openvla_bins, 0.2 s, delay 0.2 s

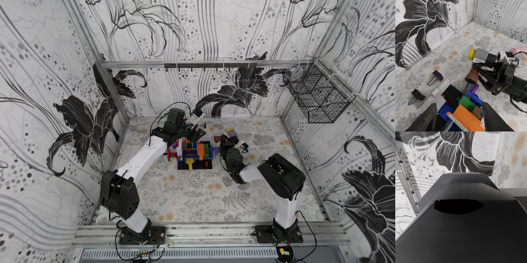R 144 39 934, -14 -73 67, -2 68 74, 32. L 10 -9 819, 66 -6 75, 62 60 -51, 55. Camera 895, -1 -64 -77

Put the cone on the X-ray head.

131 126 127 109 131 127 0 128 128 128 128 128 128 150
